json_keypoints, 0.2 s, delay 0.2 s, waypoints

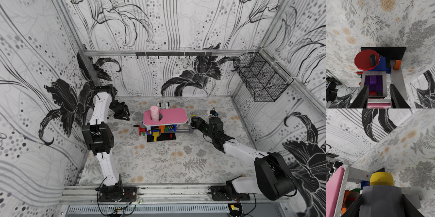R 376 -153 161, 82 40 -41, -2 -69 -73, 57. L 388 278 198, 4 -42 -91, 100 8 1, 31. Camera -129 58 895, 64 0 -77, -1 -100 -1
{"right": {"points": [277.8, -201.6, 209.8, 377.1, -127.1, 188.8, 375.3, -179.6, 133.2]}, "left": {"points": [383.2, 328.6, 306.9, 413.1, 280.3, 198.2, 362.6, 276.4, 197.9]}}

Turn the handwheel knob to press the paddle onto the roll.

{"right": {"points": [302.5, -206.5, 214.1, 397.3, -139.2, 179.7, 399.1, -163.9, 154.4]}, "left": {"points": [379.5, 327.2, 306.1, 403.6, 278.3, 196.2, 352.3, 274.6, 198.6]}}
